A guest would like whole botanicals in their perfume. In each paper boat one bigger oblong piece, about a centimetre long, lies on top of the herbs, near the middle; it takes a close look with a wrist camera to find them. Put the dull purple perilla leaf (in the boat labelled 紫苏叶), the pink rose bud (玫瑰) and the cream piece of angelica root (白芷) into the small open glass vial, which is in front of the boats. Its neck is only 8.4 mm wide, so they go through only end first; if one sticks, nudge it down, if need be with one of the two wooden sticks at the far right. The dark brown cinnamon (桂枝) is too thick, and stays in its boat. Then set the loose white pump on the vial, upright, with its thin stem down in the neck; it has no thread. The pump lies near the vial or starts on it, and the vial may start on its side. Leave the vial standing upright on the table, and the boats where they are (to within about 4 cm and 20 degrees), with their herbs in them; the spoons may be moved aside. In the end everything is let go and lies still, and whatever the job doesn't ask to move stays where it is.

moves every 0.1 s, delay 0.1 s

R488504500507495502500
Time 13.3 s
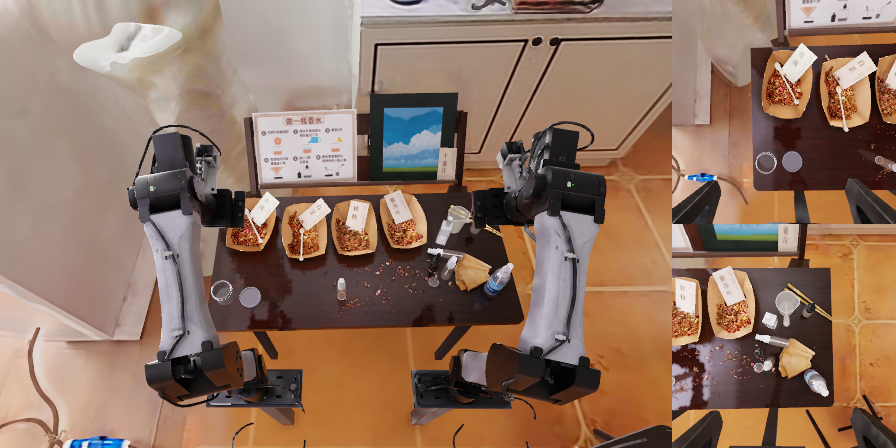C558 R576660357501588547600498501092 L437662359498588547600501501092

R475508499514491504500
R463511497520486506495
R458503499526483507495
R458500503529482508494
R458501506529481508495
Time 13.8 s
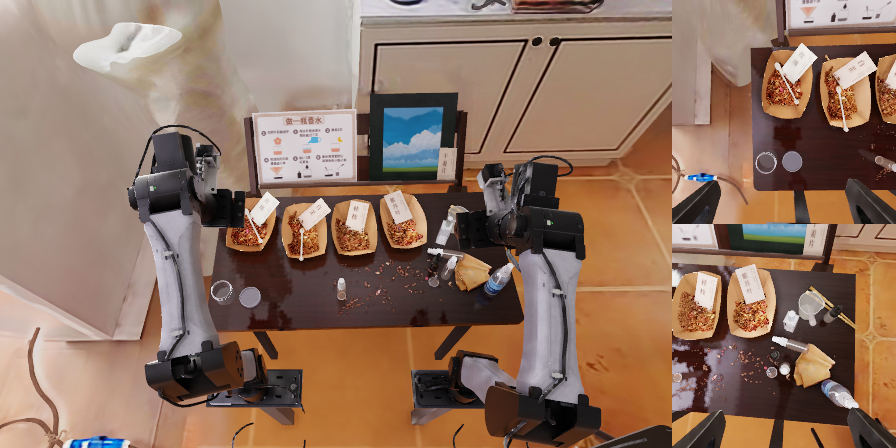C558 R565669353490580559599502514086 L437662359498588547600501501092

R457503507529480508494
R456502507529479508495
R455501507529478509494
R455499508528477509500
R454497507528476509494
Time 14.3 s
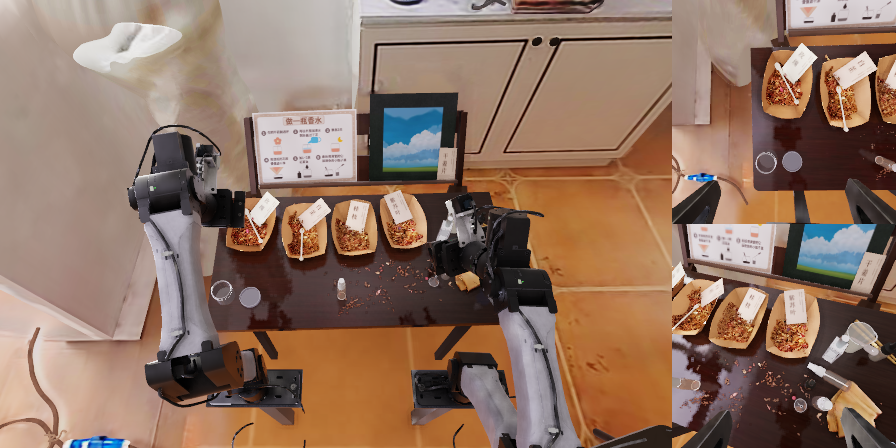C558 R550680352469562572593504537077 L437662359498588547600501501092

R453496505527475509500
R452495500527474510495
R452493497527474510500
R452493494525474510494
R452492493524473510495
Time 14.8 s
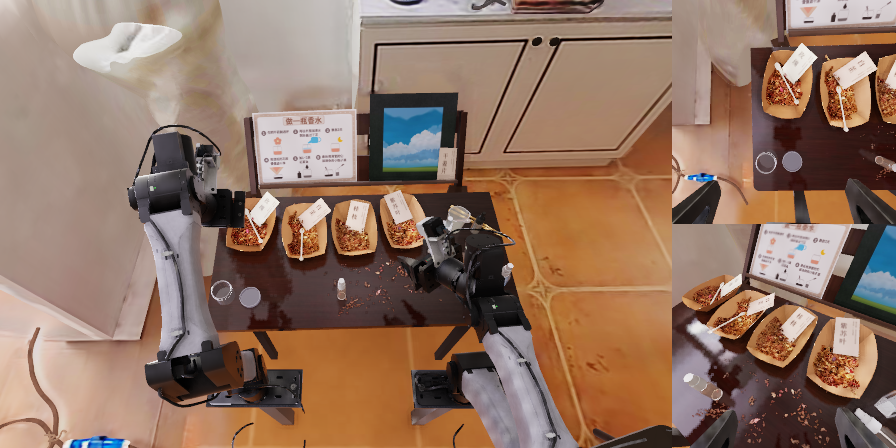C558 R534689351443544569578504562068 L437662359498588547600501501092

R465485495520480508500
R465486495518479508500
R461491493516477508500
R466496492512480506500
R465500490510479506495
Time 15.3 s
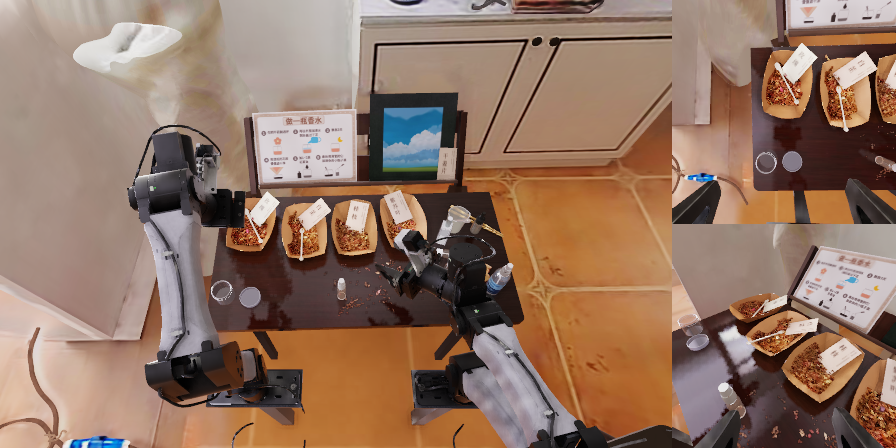C558 R520693349424532557561502580066 L437662359498588547600501501092

R463498490510478507495
R466496491510479507494
R466503487508479507494
R469502486509480507494
R469501484509480507500
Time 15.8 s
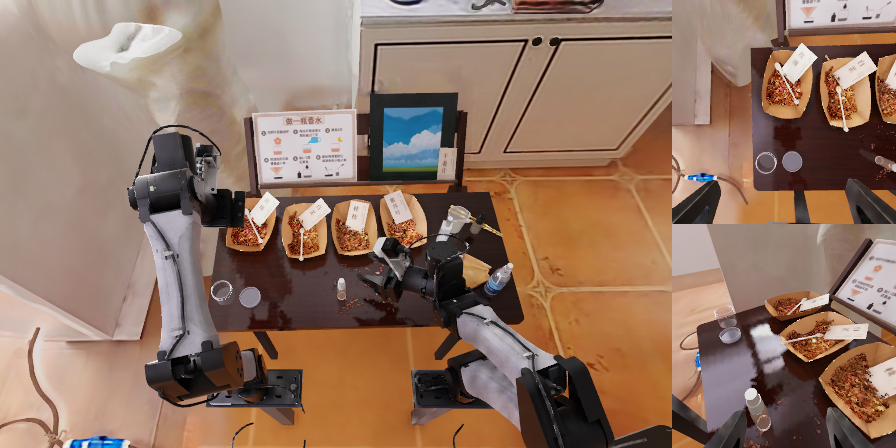C558 R509700347412528539542504591056 L437662359498588547600501501092

R478496487509484506500
R483496489509487506500
R486497490508489505500
R487503490506490504500
R489502490505491503500
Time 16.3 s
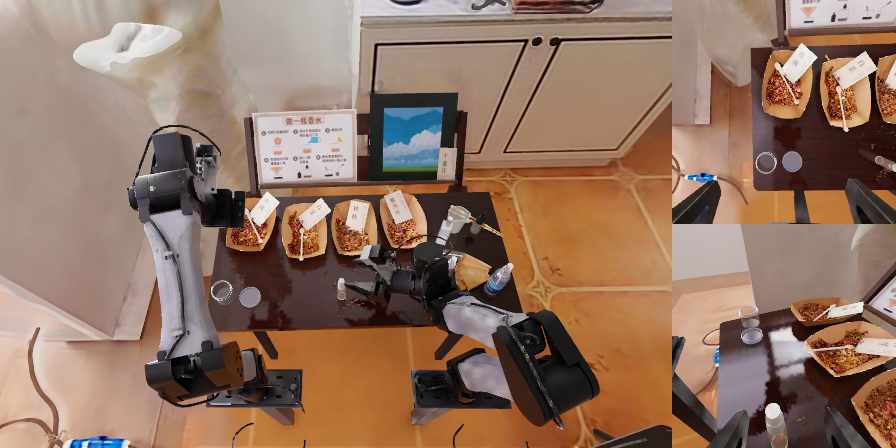C558 R502703344407524528530503595055 L437662359498588547600501501092

R491500492505492503500
R493498492505493503500
R494500493505494503500
R494502494504494502500
R495504494504494502500
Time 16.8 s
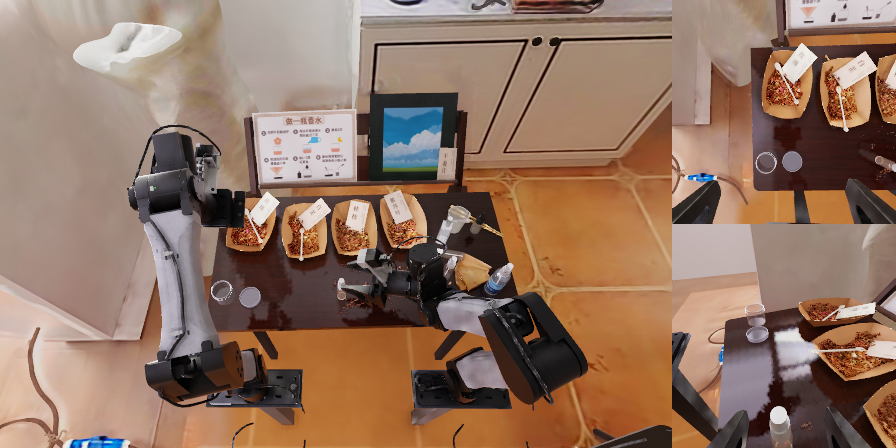C558 R500706344406523525526503596055 L437662359498588547600501501092

R495501494504495502500
R496498494504495502500
R497496494504496502500
R497496494503496502500
R497497494503496502500
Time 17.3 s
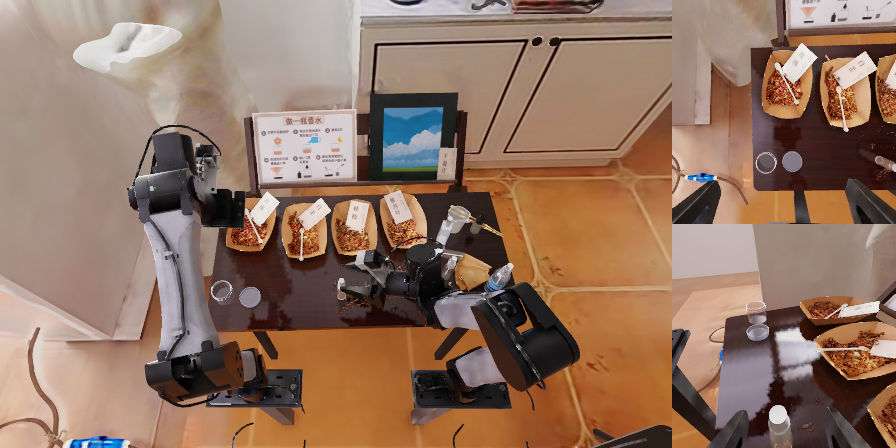C558 R500707344406523524525502597055 L437662359498588547600501501092

R497497493503496502500
R497498493502496501500
R498498493502496501500
R498498493502496501500
R498498493502496501500
R498498493502496501500
R498498493502496501500
R498498493502496501500
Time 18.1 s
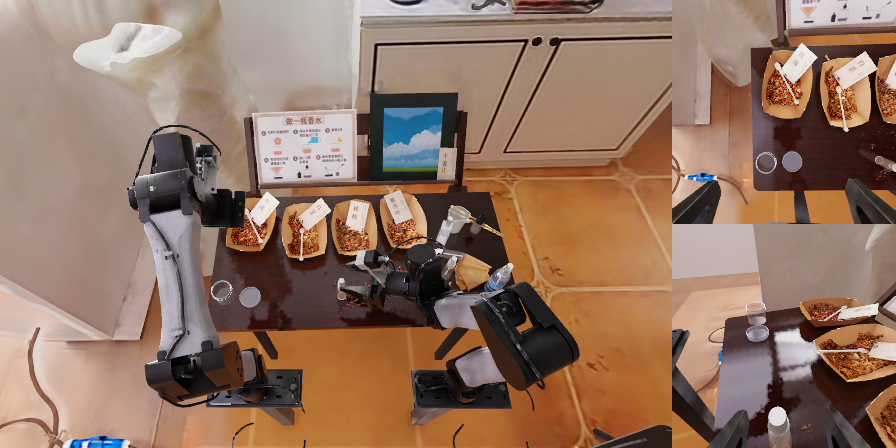C558 R500706344405522524525501597055 L437662359498588547600501501092

R498498494501497501500
R498498495
R499498498
R499498499
R500498499
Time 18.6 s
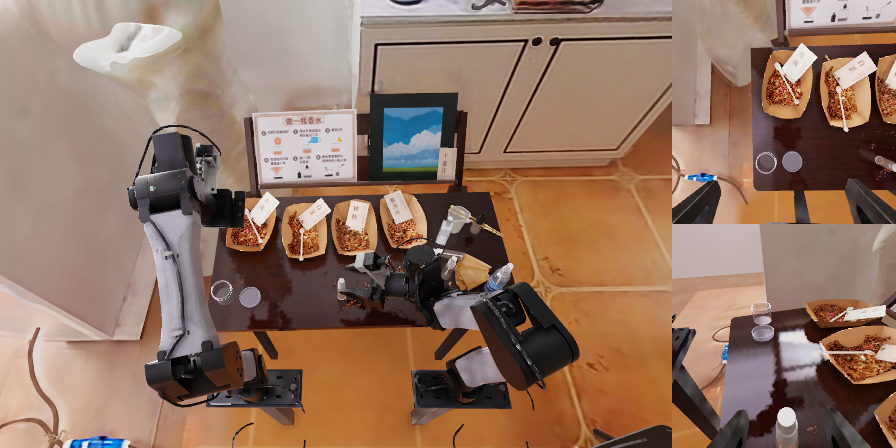C558 R499707342405522521522501598055 L437662359498588547600501501092

R500498500
R500498500
R500498500
R500498500
R500498500
R500498500
R500498500
R498504501501499501495
R497510502501498500495
R497514502500498500494
R497512501500498500494
R497508501502499500494
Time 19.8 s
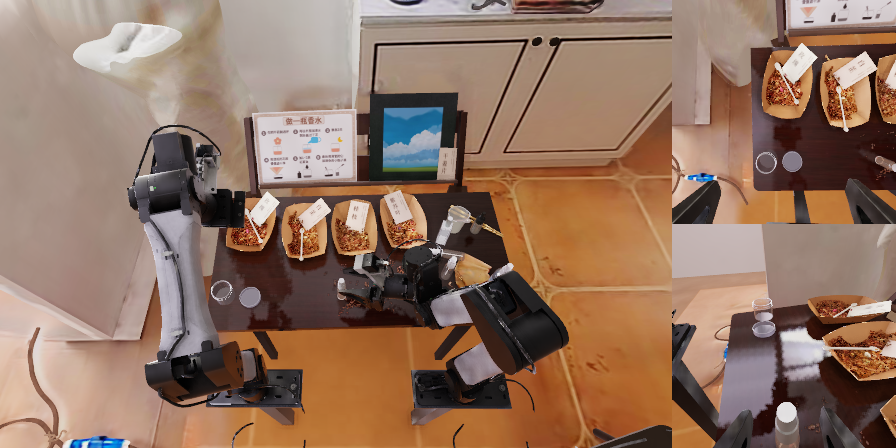C558 R499710343405522520521501598046 L437662359498588547600501501092

R497506501502499500494
R498508501501499500494
R498509501500499500494
R498509501500499500495
R499505500
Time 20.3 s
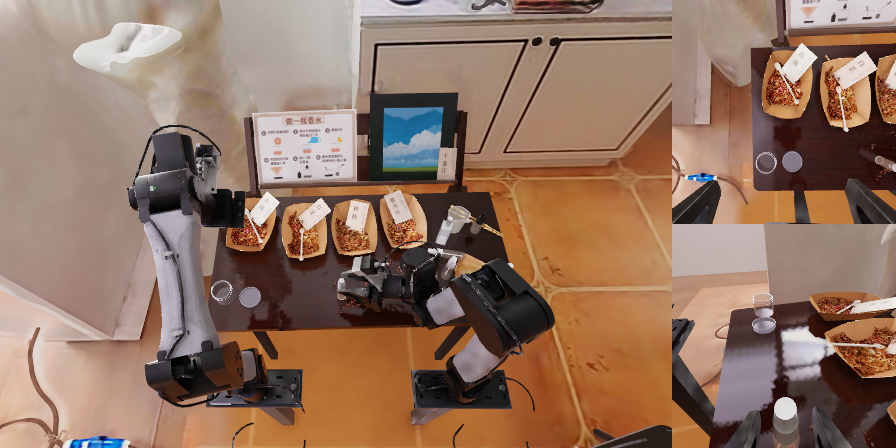C558 R498713343404522519520501598036 L437662359498588547600501501092

R499503500
hold
R500503500
R500503499
R500503499
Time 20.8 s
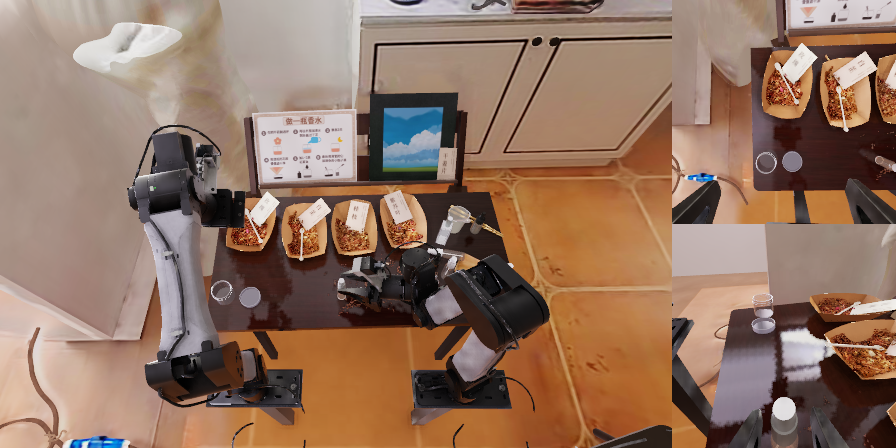C558 R498713343404521519519499598036 L437662359498588547600501501092

R500504500
R500503500
R500504500
R500503500
R500504500
R500503500
R500504500
R500504500499500499495
R500504500499500499495
R500504500499500499494
R500504500499500499494
R500504500499500499494
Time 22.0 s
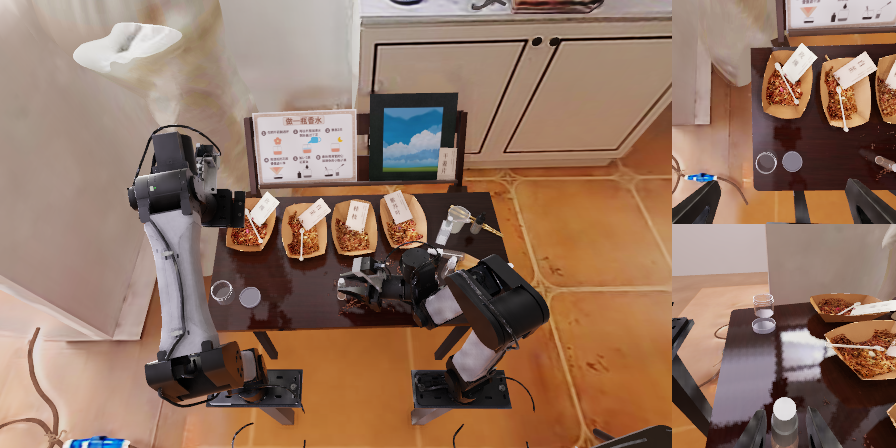C558 R498713343404521519519499598027 L437662359498588547600501501092

R500503500499500499494
R500503500498500499494
R500503500498500499494
R500503500498500499494
R500503500498500499494
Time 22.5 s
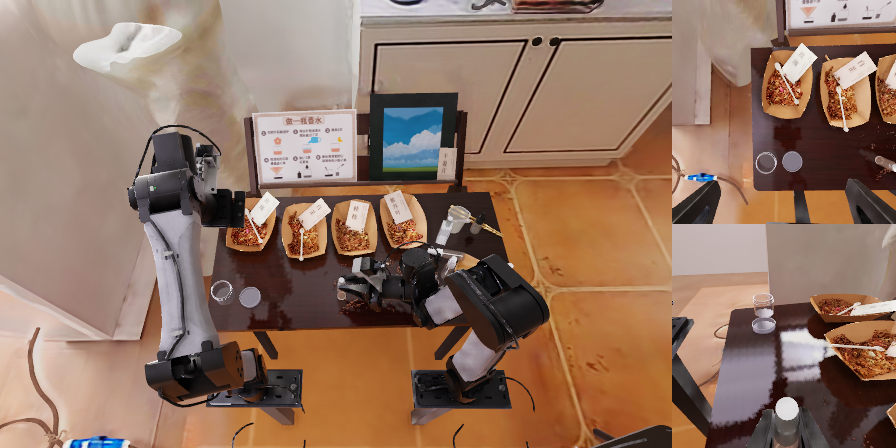C558 R498713343404521519519499598018 L437662359498588547600501501092

R500503500498500499494
R500503500498500499495
R500503500498500499495
R500503500498500499507
R500503500
R500503500
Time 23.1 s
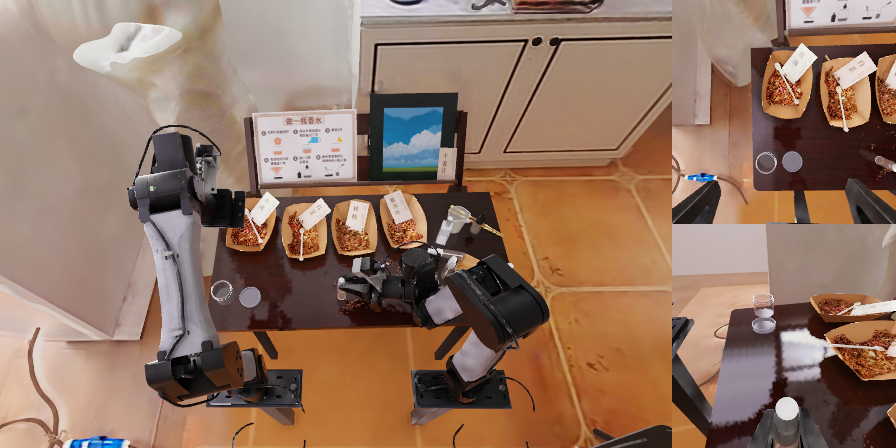C558 R498713343404521519519499598018 L437662359498588547600501501092

R500503500
R500503500
R500503500
R500503500
R500503500
R500503500
R500503500
R500503500
R500503500
R500503500
R500487500504501502500
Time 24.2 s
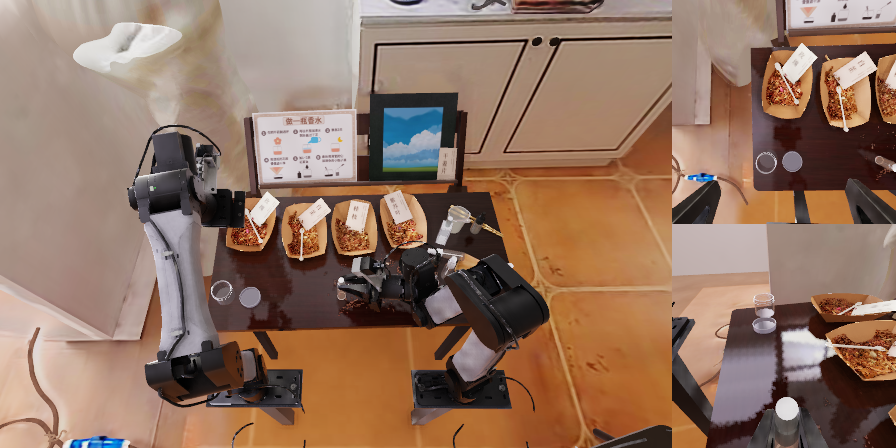C558 R498713343404521518518499598018 L437662359498588547600501501092

R500472501510501505500
R500459502514501508500
R506447503518505508500
R511443502520509507500
R511456501516509505500
R520481502508514499500
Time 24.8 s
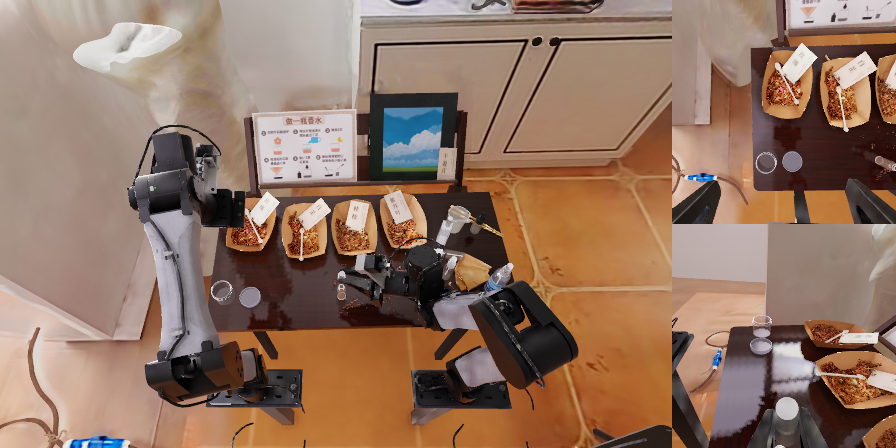C558 R499697342403511523521484596018 L437662359498588547600501501092

R527503503501520493500
R535513504498524488500
R537516506499526486500
R538524509496526483500
R540533510493526480500
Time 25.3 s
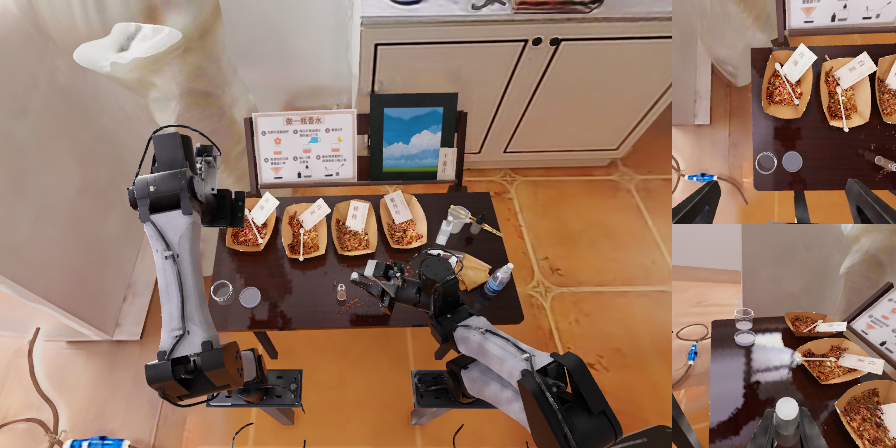C558 R508699340412524542539483591018 L437662359498588547600501501092

R541533509492524478500
R541529508493522477500
R539521507494520476500
R537511508495518477500
R534505508495515477500
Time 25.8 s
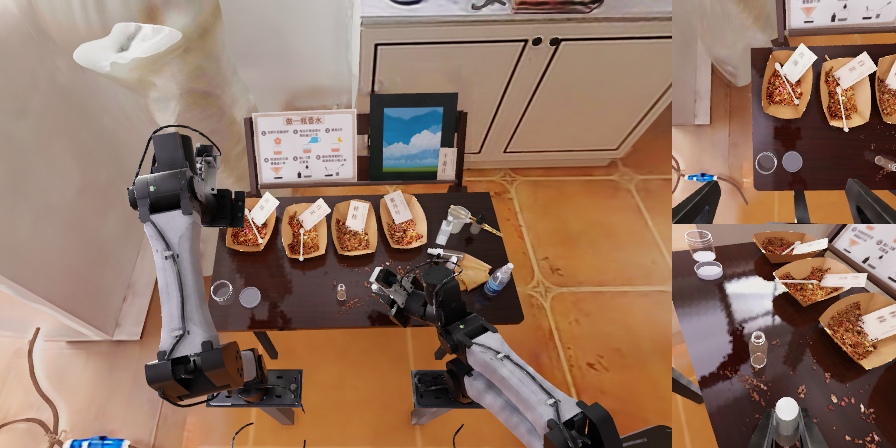C558 R521714339436556552554484583018 L437662359498588547600501501092

R532504506494512477500
R529504504492509477500
R527504503491508477500
R523503503493506480500 L499513508496498498495
R519500504495504483500 L498525516492495496495
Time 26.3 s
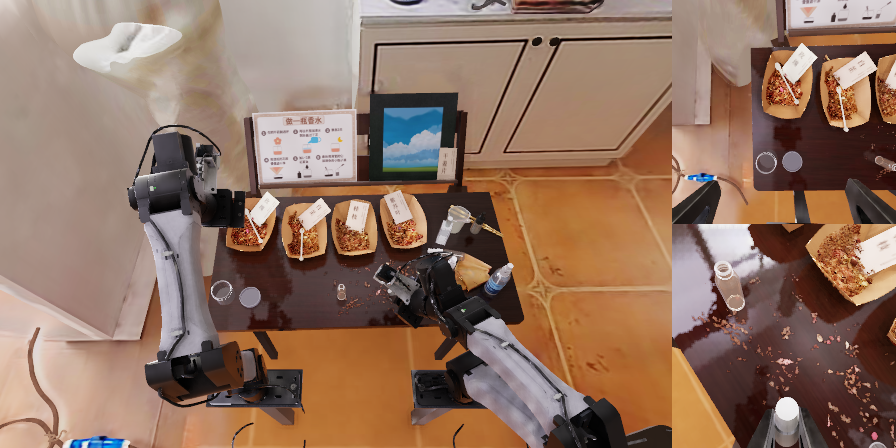C558 R531719337460581544556484581018 L437662359498588547600501501090

R517498506497503485500 L496537523489493495494
R511493509500503490500 L497535520490493495494
R510492510500502490500 L498534519490492496494
R509492509499502490500 L498533519491491496494
R510492510498501489500 L498540522489491496494
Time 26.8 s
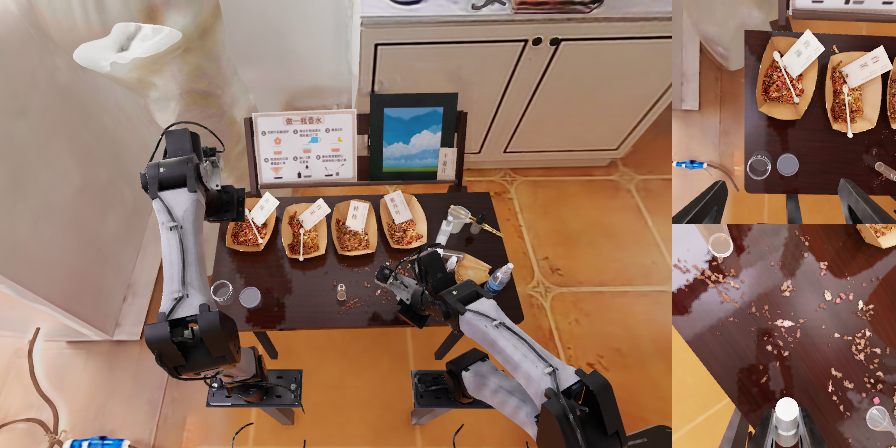C558 R536722335475591532554486583018 L436674366501594535600496508080

R508492510500501491500 L498535517490492496494
R509493509500501490500 L498536517490491497494
R509494509499501489500 L499536517491491498494
R510494509498500488500 L499541520489490498494
R508494510499500491500 L499536515490491498494
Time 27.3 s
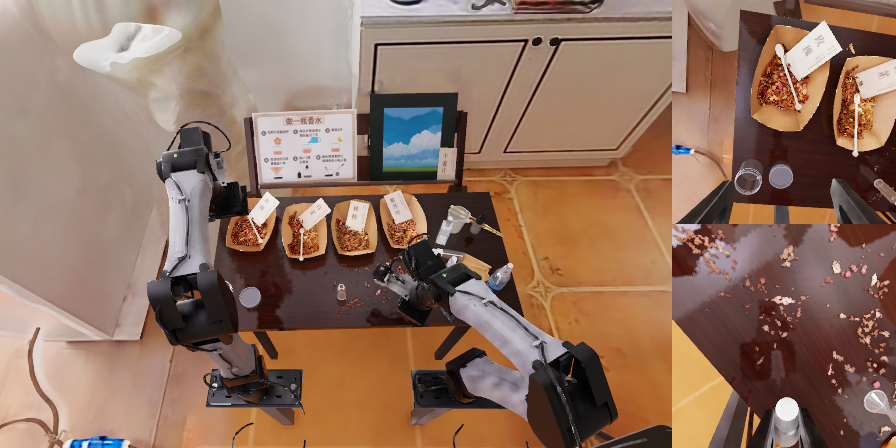C558 R539722334488597522552488585018 L436688374503597523598493517069

R509494509499500490500 L498536515491491498494
R510495508498500489500 L498535516492490499494
R510495508496500487500 L498540519491490499494
R509495508498500490500 L499535516492491499494
R509496507497499490500 L499533517493491500494
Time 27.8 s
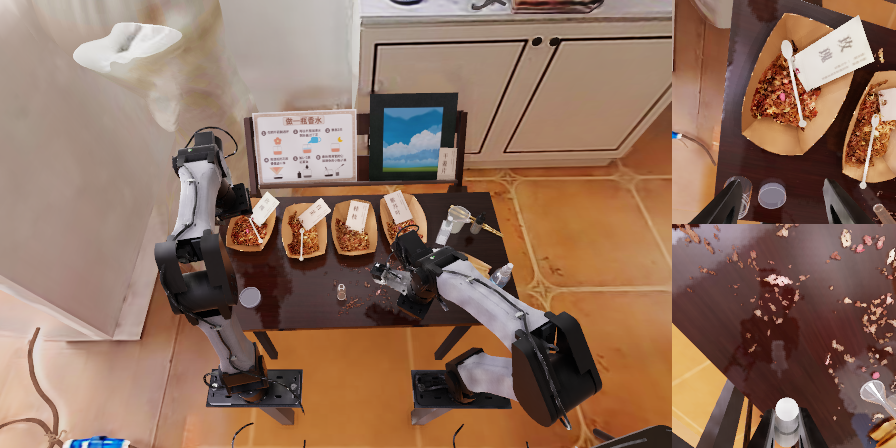C558 R541723335500599511550490586018 L435704381504599512596493528058

R510497506497499489500 L498530518494491501494
R509498507496499488500 L498532520494491501494
R508498507497499489500 L499531517494492501494
R507499507498499491500 L499527512495494501494
R506500507498500493500 L500521508496495502494
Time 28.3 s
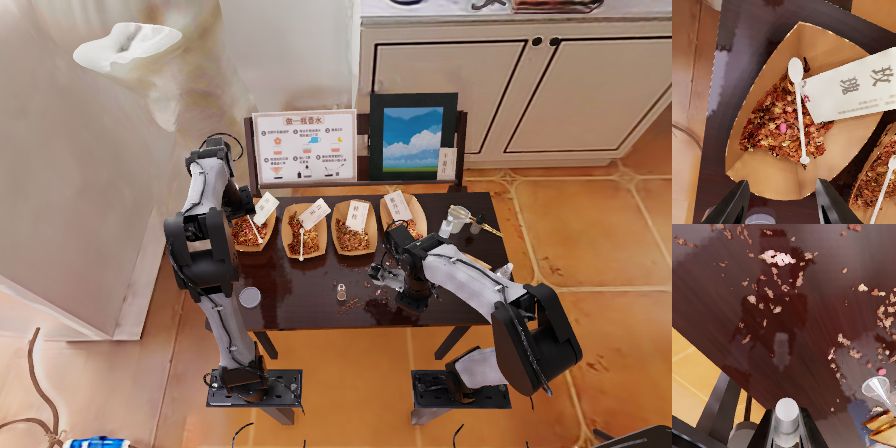C558 R543725334512599501547494588018 L434716387504600506593494536048

R505500507499500494500 L500517506496496502494
R505499508500500494500 L501515505496497502494
R504498508501500495500 L501514504496497502494
R504498507501500496500 L501512503496498502494
R503499506501500496500 L501511501496498502494
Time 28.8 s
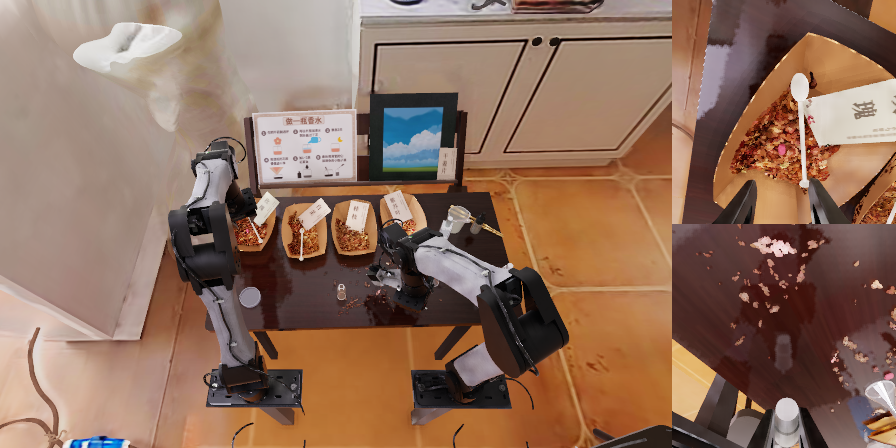C558 R544726335516599495547496588018 L434721389503600505592495539037

R503499506501500496500 L501512500496499502494
R503500507501501496500 L501512500496499502494
R503499507501501497500 L501512499496499501494
R503497507502501497500 L501510497496499501494
R503496507503501497500 L502508496496499501494
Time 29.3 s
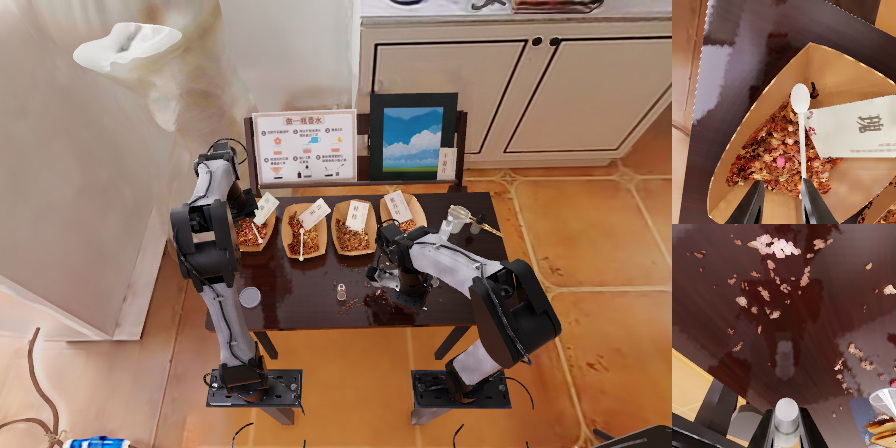C558 R544728335518598492546498589018 L434723390502600505592496539026

R503495506503501498500 L502507495496499501494
R504496506503501498500 L502507495495499501495
R504496506503501498500 L502507494495499501500
R504496506503501498500 L502507494495499501500
R504496506503501498500 L502507494495499501500
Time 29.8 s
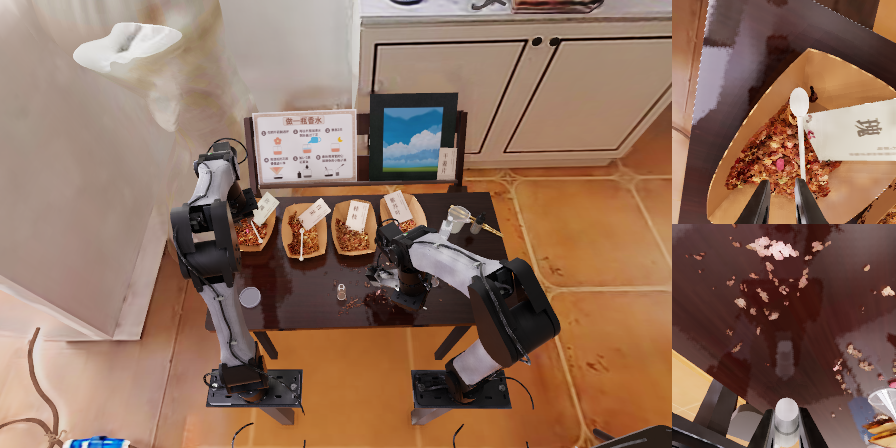C558 R544728335518598493546498589018 L434723391502600506592496539020

R504496506503501498500 L502507494495499501500
R504496506503501498500 L502507494495499501500
R504496506503501498500 L502506494495499501500
R503496505503501498500 L502504494496499500500
R502497504 L501501495
R502498502 L500499495
R501498501 L500499495
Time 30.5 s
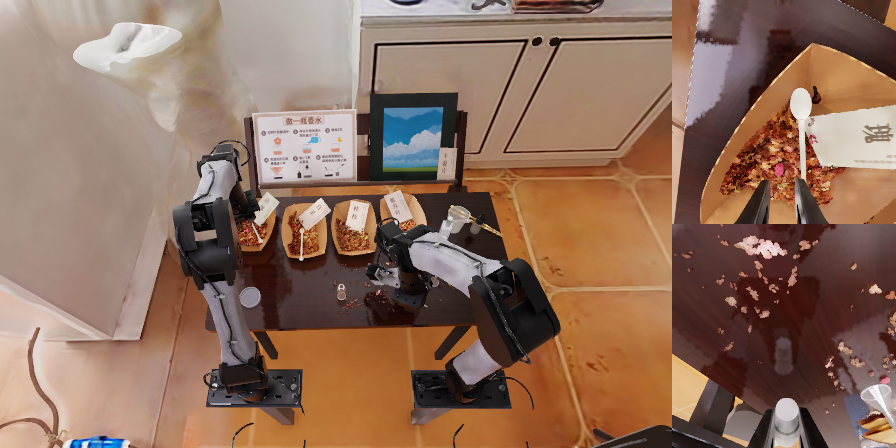C558 R544727336520598494546496589018 L434725391501600503592497540020

R501498501 L500499495
R501498501 L500499495
R501498501 L500499496
R500498501 L500499498
R500498501
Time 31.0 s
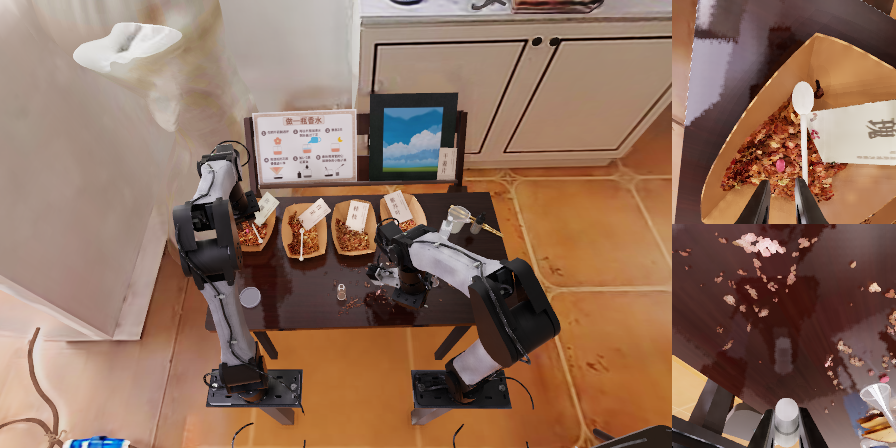C558 R544727336520598494546496589018 L434725389502600502592498540020

R500498501
R500498501
R500498502
hold
R500504501498501499500 L499504501
R500508501496501497500 L498507501
R500512500494501496500 L498510502
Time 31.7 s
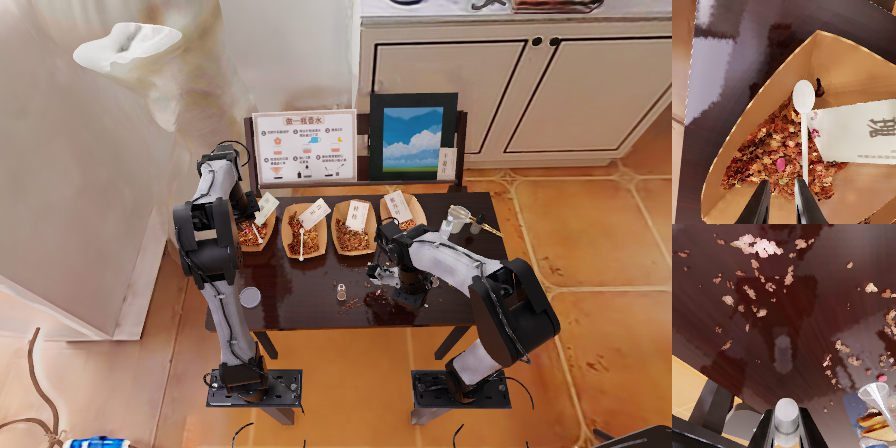C558 R544727336521598494546496589018 L434725389502600501592498540020

R501513499494502495500 L498511502
R502512499494502496500 L497511503
R501508499496502497500 L497509503
R501508499496501497500 L497510502501499501500
R502509498496501496500 L497512502
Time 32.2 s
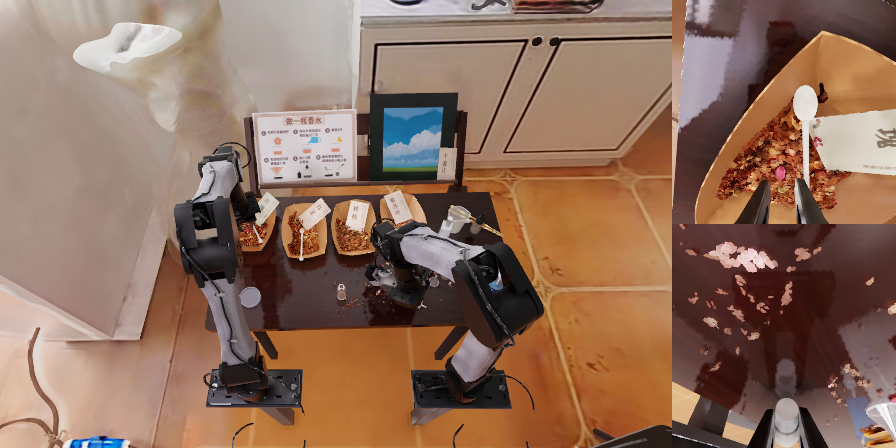C558 R544731337525596488547499588018 L434727390502600500592498540020

R502509498496501496500 L497512501
R502506497497501497500 L498510501
R502503498 L498508500
R502503497 L498507500
R501503497 L498507500
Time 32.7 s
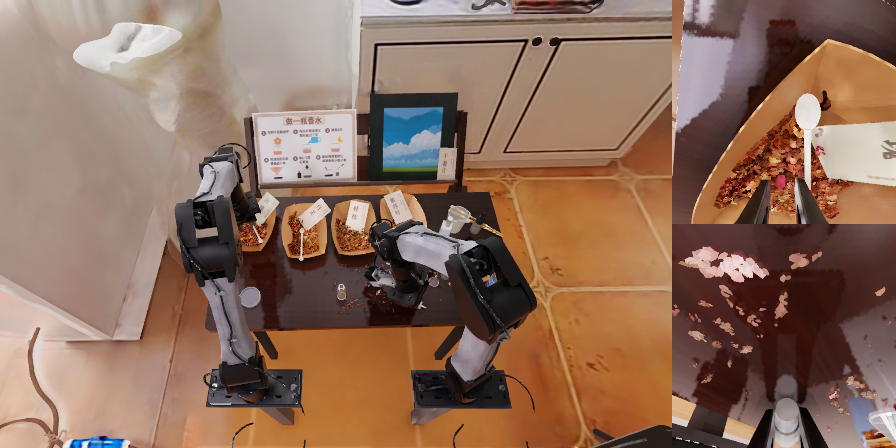C558 R545732337527595485548500588018 L434728390501600500591499541020

R501503497 L498507499
R501503497 L498507499
R501503497 L498507499
R501503497 L498507499
R501503497 L498507499
R501503497 L499505500
R501503497 L499504500
R501503497 L499504500
R501503497 L499504500
R501503497 L498504500
R501503497 L498504500
R501503497 L499504500
R501503498 L499504500
R501503497 L499504500
R501503498 L499504499
R501503497 L499504499
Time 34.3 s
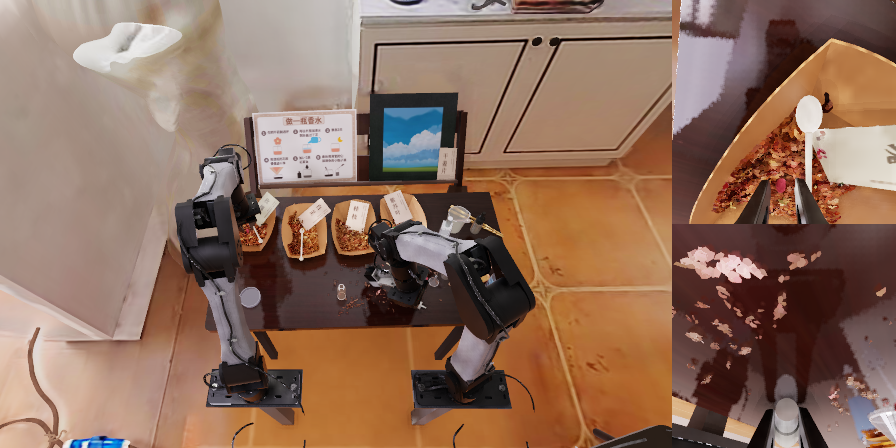C558 R545732337528595485548500588018 L434729390501600501591499541020

R501503497 L499503500
R501503498 L498501501
R501503498 L499501501
R501503498 L499501500
R501503497 L499501501
R501503498 L499501501
R501503498 L498501500
R501503498 L498501501
R501503497 L499501501
R501503497 L499501501
R501503498
R501503498 L499503500
R501503498 L499505500499500500500
R501503497498500500516 L499505500499500500495
R501502497498500500516 L499504500499500500495
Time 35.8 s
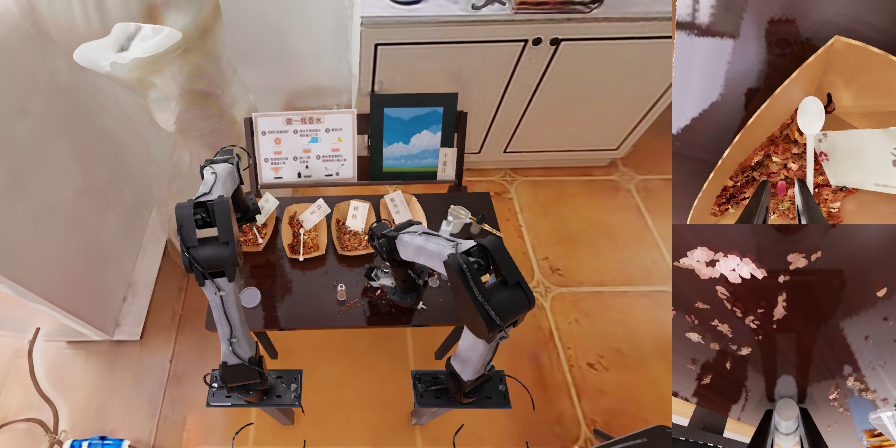C558 R545733337528595484548500588023 L434730390501600500591499541018

R501501498499500501510 L499501500500500500494
L499499501501500500494
L499499501501500500495
L499499501501500500495
L499499501501500500495
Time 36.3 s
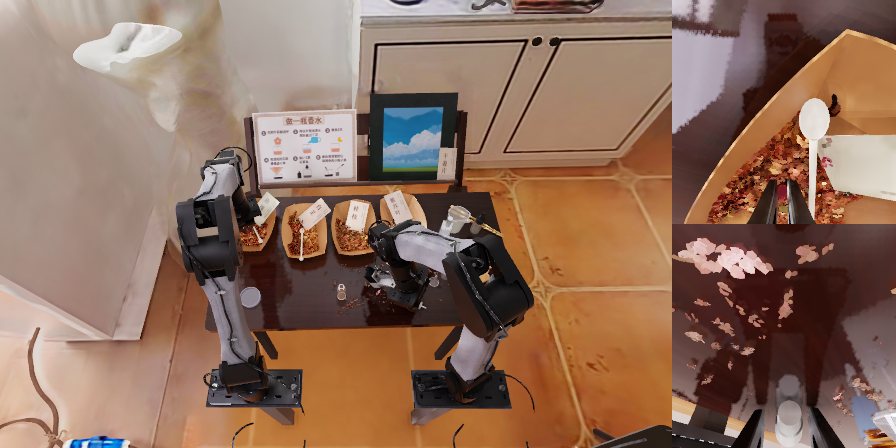C558 R545733336528594484548501588032 L434731390501600499591499541007

L499499501501500500495
L499499501501500500495
L499499501501500500495
L500499501501500500507
hold
hold
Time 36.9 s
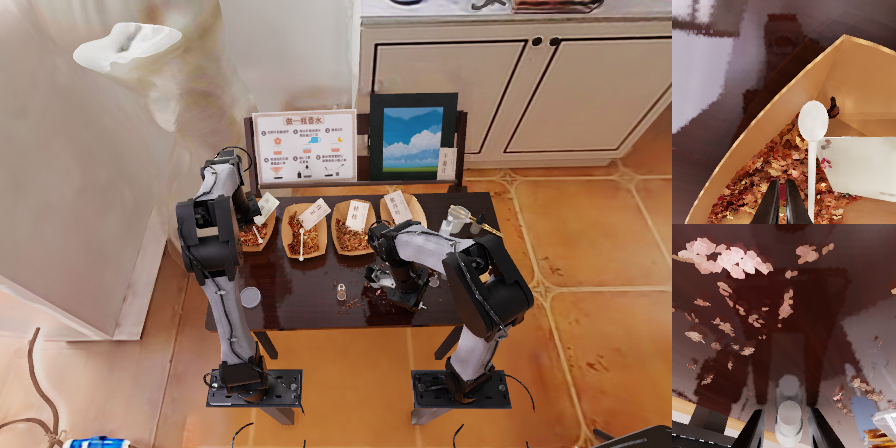C558 R545733336528594484548501588032 L434731390501600500591499541007

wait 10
L500483502504501501500
L500469504508501501500
L499454507513501502500
L499458507512501502500
L508466503515504498500
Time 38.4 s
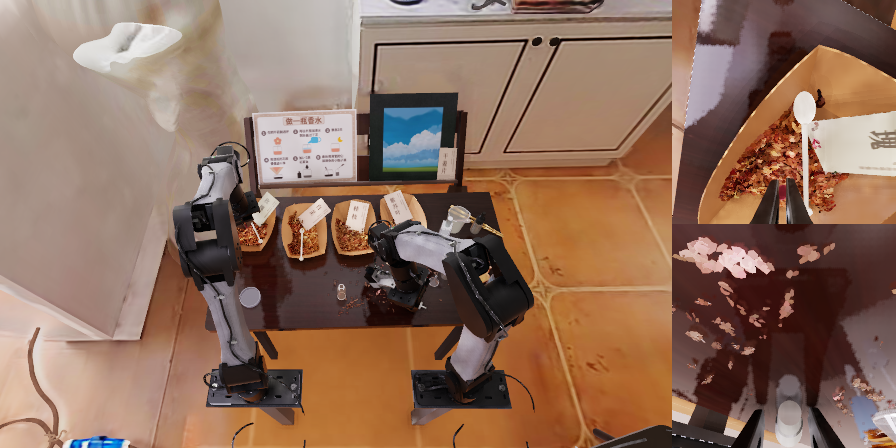C558 R545733336528594484548501588032 L434721391500600509591497541007

L516477498517507494500
L524483494520511490500
L529479500526514488500
L532478505529516488500
L533479507531518488500
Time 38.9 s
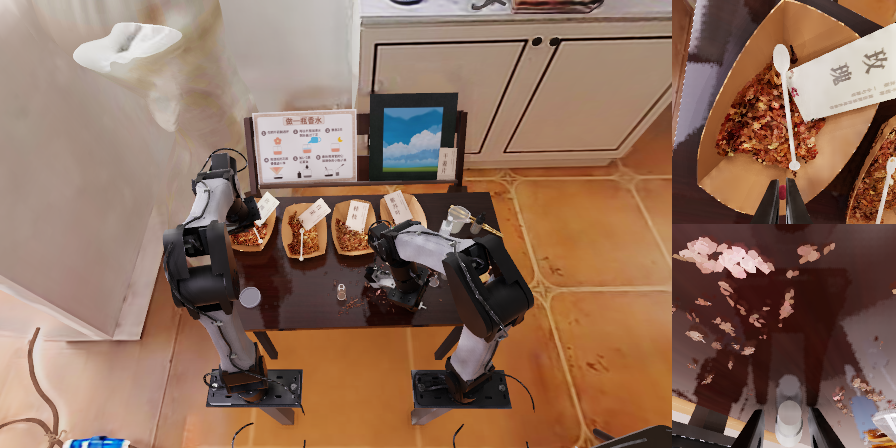C558 R545733336528594484548501588032 L440717382509597524593483532007

L533480508531519489500
L533480508532520490500
L534478508532521491500
L534476508533521491500
R496488505507500504500 L533474508533522492500
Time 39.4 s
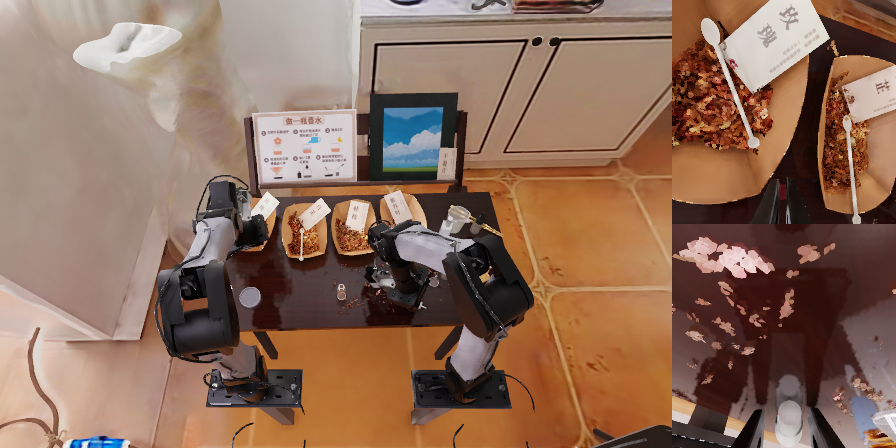C558 R545733336528594484548501588032 L450717376527585546593466509007

R493474511514500509500 L533473507533522493500
R493474511513500508500 L525474511527518495500
R489465520517503511500 L526473509528519496500
R489463523518506511500 L528473506529520496500
R490468521515505510500 L525476504524517497500
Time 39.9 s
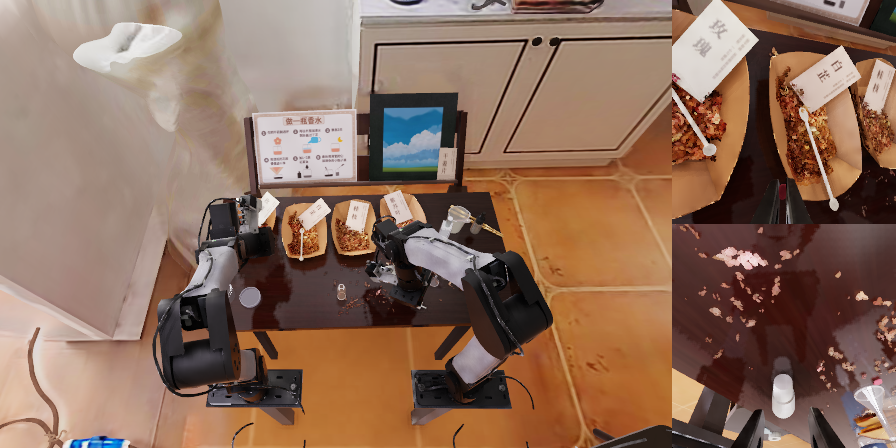C558 R544726338521598496548493587032 L458715373541570559590460485007

R488469529515512510500 L527473503526519497500
R487472537513518509500 L530471503529521497500
R487476545511524509500 L534473496531524497500
R488483547508527508500 L537471494532525497500
R490490545505529507495 L537467495533526498500
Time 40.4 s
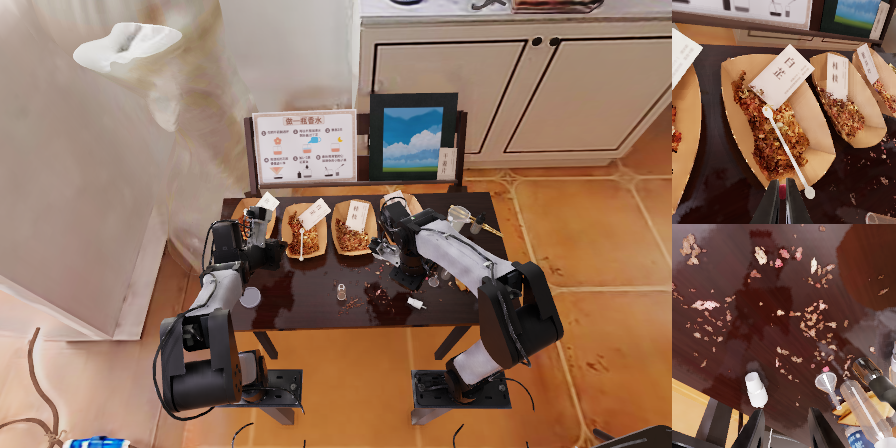C558 R542719350514599505564487575032 L466713369554555563584461463007

R491493544505530507495 L537466494534527498500
R490491546506530507494 L536466492534527498500
R490490547506530508500 L536468489533528498500
R490490548507530508500 L537468487533528498500
R491491547506530508500 L536469486532529498500
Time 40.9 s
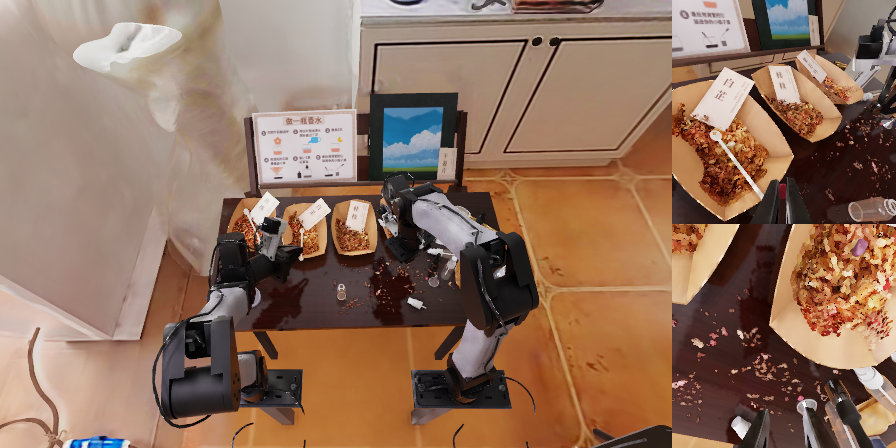C558 R541719366510599505586489549026 L476709364571536560570472434007

R491492547506530508500 L536473482531529499500
R491492548506530509500 L534476480530529499500
R492493545506529508495 L533480476528528499500
R492493541505526508495 L530484476526526498500
R492494535505522507500 L526486477523523498500
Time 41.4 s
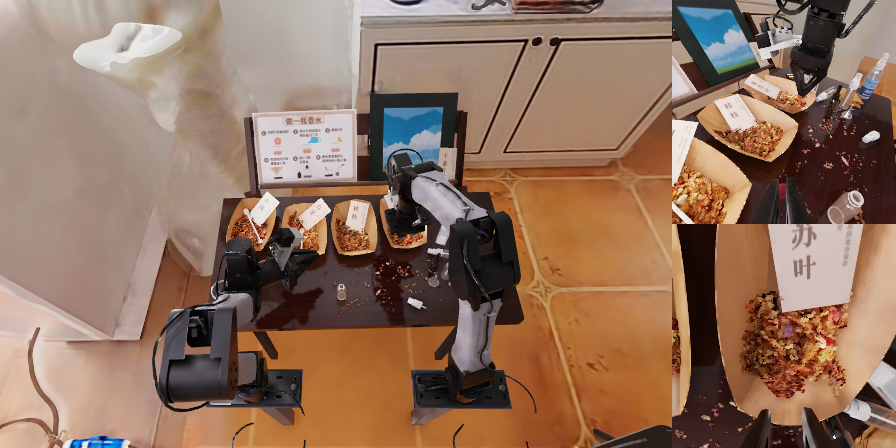C558 R540720382505600508598493518022 L487705357587520545548489413007

R493497528503518506500 L522490480519520499500
R495500522501514505500 L519491484516517499500
R495501519500511504500 L516495486513515499500
R496500516500509503500 L514498487510513499500
R496499514500508503500 L512498488509511500500
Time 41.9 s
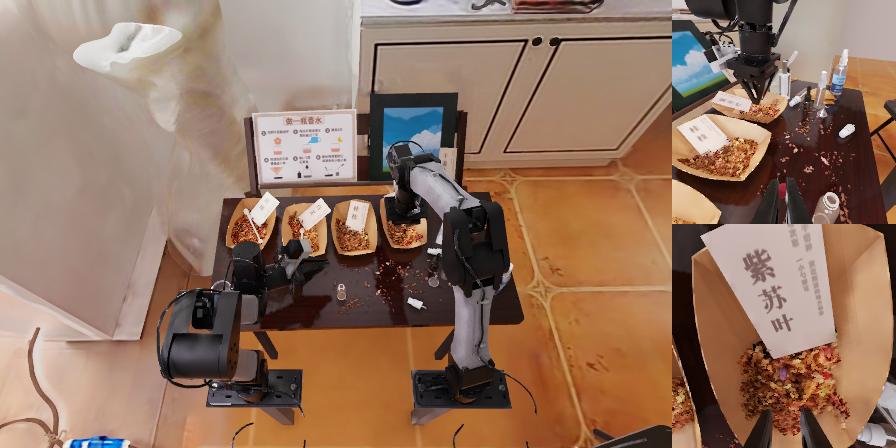C558 R540723389503600507600497504021 L492706353593515534535497406007

R496498511500506502500 L511497489509511500500
R497500510500505502500 L511499490507510500500
R497501509500504502500 L511502490506510499500
R497499508500503502500 L509500491505509499500
R497496509501503502500 L507498492506507499500
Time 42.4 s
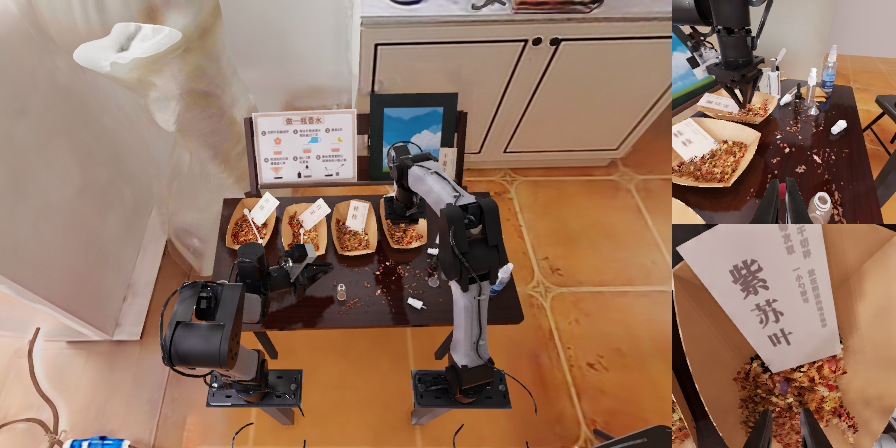C558 R540726389502600504600498501021 L495708351594516529530498405007

R497494509502503502500 L506494493507507499500
R497493510502503502500 L506494493506507499500
R497493510502503501500 L506494494506506499500
R497492510502503501500 L506494494506506499500
R497493509502503501500 L505494494506506499500
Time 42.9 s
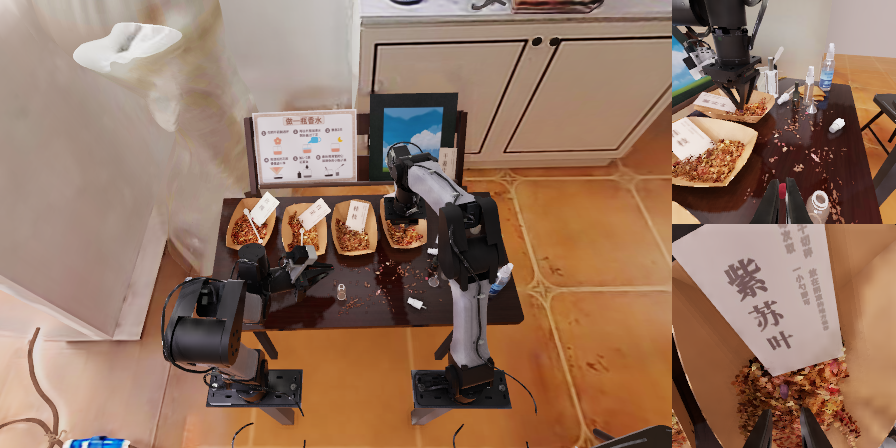C558 R540726390502600504600498501021 L495708350594515529530499404007

R497493508502503501500 L505494495505506499500
R497493507502503501500 L505495495505506499500
R497493507502503501500 L505495495505506499500
R497493507502503501500 L505494495505506499500
R497493507502503501500 L505494495505506499500
R497493507501503501500 L505495495505506499500
R497494507 L505495495505506499500
R498496505 L505494495505506499500
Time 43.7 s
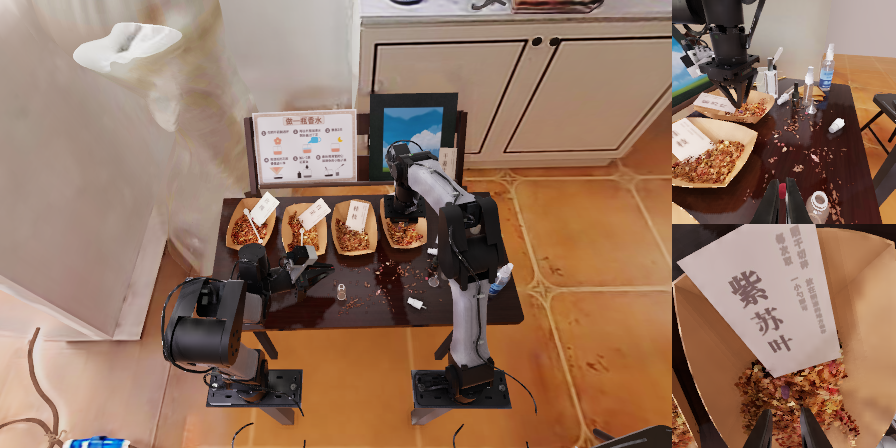C558 R539724391502600506600498499021 L495708350594515529530499404007

L505494495505506499500
L505494495505506499500
L505495495505506499500
R499499502 L505494495505506499500
R499499501 L504495496505505499500
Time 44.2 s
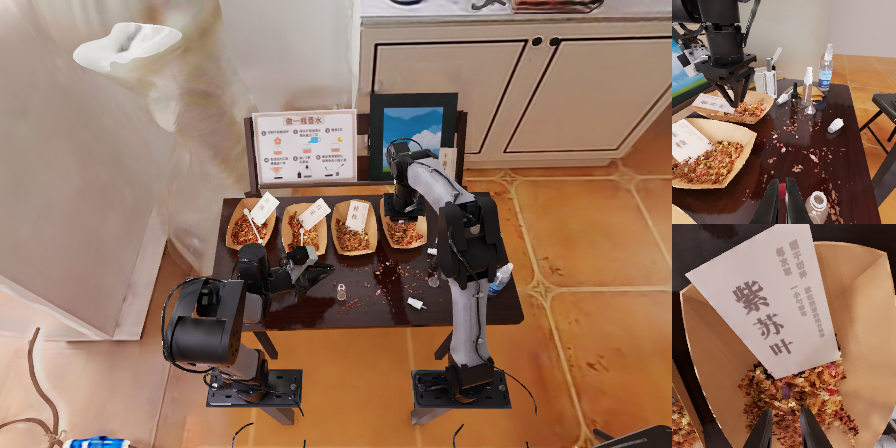C558 R539724392502600505600498498021 L495708350595515528529499404007

L504495497505505499500
L504495497505504499500
L504496497504504499500
L503496497504504499500
L503497497503504499500
